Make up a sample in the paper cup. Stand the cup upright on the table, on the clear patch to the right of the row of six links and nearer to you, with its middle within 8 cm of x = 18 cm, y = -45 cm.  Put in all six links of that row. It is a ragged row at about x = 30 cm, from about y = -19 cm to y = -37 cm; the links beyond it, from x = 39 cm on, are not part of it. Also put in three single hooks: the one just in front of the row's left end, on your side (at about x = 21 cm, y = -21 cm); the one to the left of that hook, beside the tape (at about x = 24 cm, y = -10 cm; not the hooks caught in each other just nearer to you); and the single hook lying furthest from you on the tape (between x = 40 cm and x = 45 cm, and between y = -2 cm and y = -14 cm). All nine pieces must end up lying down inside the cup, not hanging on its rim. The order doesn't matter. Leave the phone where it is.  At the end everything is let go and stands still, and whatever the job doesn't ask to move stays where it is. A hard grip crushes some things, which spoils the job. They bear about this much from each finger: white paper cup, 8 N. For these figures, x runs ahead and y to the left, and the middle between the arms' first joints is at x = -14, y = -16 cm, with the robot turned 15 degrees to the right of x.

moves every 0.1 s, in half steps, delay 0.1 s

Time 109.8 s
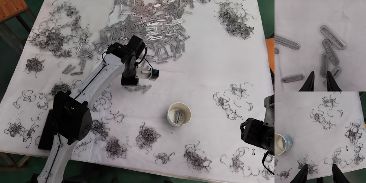C570 R588640272512593535595500468045 L497686332520598506492508401024

hold
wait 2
L494502496
L490502495
L492512495498500502500
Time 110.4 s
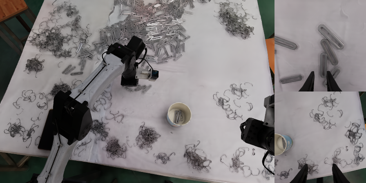C570 R588640272512593535595500468045 L496687331520598505491507401024

L496508502500500500500
L501504510
L501510510502500500500
L501516508
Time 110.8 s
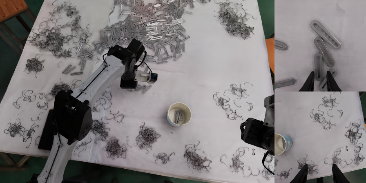C570 R588640272512593535595500468045 L495690329518598502491504401024

L498520506
L498522506500500500500
L498522504
L498518504
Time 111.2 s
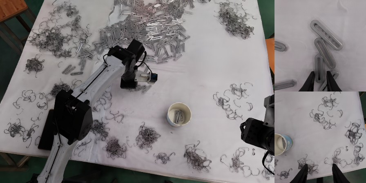C570 R588640272512593535595500468045 L495691329518598502490504401024

L498516504
L498514504
L498512504
L498512504
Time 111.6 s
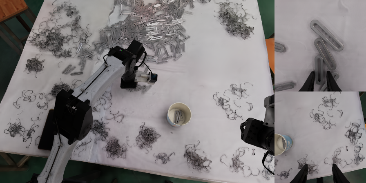C570 R588640272512593535595500468045 L495692329518598502490504401024

L498512504
L498512504
L496508502
L496508502
L496508500
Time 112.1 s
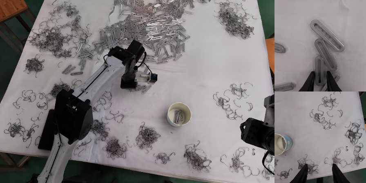C570 R588640272512593535595500468045 L495692329519598502490504401024

L496508500
L496508500
L496508500
L496508500
L496506500
L496508500
L496506500
L496506500
L496506500498500502495
L496506500498500502495
L498506502498500502494
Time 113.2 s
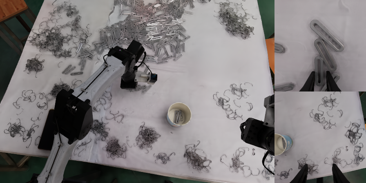C570 R588640272512593535595500468045 L495692329519598501490503401021

L496506502500500502494
L498506502500498502494
L498506500500498502495
L498506498500498504495
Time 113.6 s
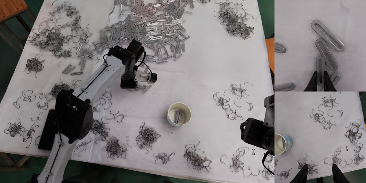C570 R588640272512593535595500468045 L495692330519598501490503401013

L498506498500498504495
L498506498498500502495
L500488498502500500507
L500468500506500498500
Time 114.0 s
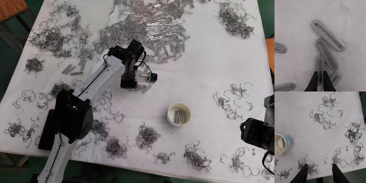C570 R588640272512593535595500468045 L495692330519598502490503401012

L502432504513500493500
L504394506519500490500
L520368498525504488500
L539342491531510485500
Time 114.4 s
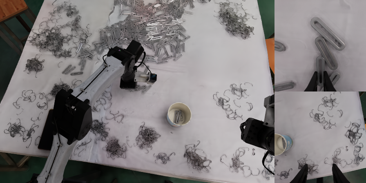C570 R588640272512593535595500468045 L494692330518598503490505401013

L573330466537522487500
L606330443539534489500
L630346417540544493500
L637358407538548497500
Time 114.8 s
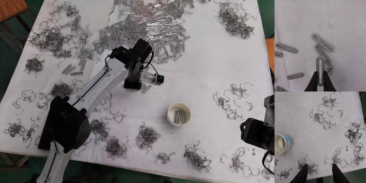C570 R588640272512593535595500468045 L503680325519597512480516403013

L631370409540548497500
L626372416542548497500
L610400425538542497500
L601420434534538497500
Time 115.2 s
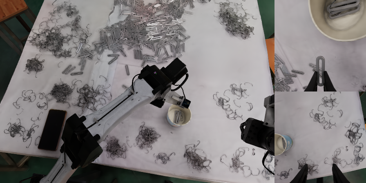C570 R588640272512593535595500468045 L525671309519596520454527415013

L582450449526530498500
L567472458520526498500
L548474470516520499500
L540458479515514493500
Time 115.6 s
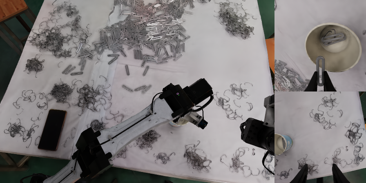C570 R588640272512593535595500468045 L538671299520594526439533428013

L539444485515512489500
L535440489513510487500
L537440489513510485500
L533444487509508485500
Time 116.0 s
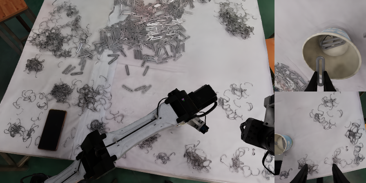C570 R588640272512593535595500468045 L541672297518594529435534432013

L527444490509506485500
L523444492507504485500
L522444494507504485500
L522444494507504485500
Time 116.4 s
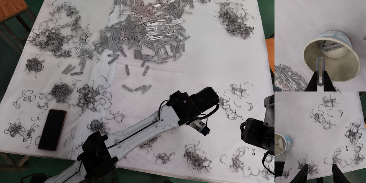C570 R588640272512593535595500468045 L542672297519594530434534433013

L522444494507504485500
L522444494505504486500
L520446494505502486500
L516452497505502488500
L504468496502500494500
